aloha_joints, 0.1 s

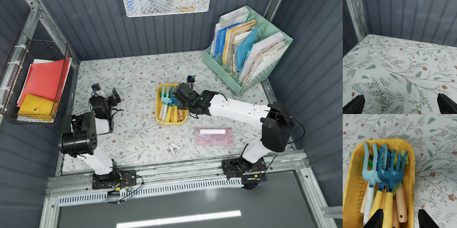R joints 49 89 66 -36 26 50, 301 -61 146, 63 8 -78, -8 -98 -17, 42. L joints 3 98 28 55 -5 -6, 426 341 98, 95 13 -27, 16 -98 10, 90. Camera -163 38 922, 46 -3 -89, -10 -99 -2
[0.060, 1.715, 0.480, 0.955, -0.085, -0.109, 1.00, 0.863, 1.552, 1.152, -0.624, 0.446, 0.878, 0.46]

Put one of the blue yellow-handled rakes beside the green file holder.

[0.060, 1.715, 0.480, 0.955, -0.085, -0.109, 1.00, 0.911, 1.723, 1.339, -0.831, 0.321, 1.049, 0.39]
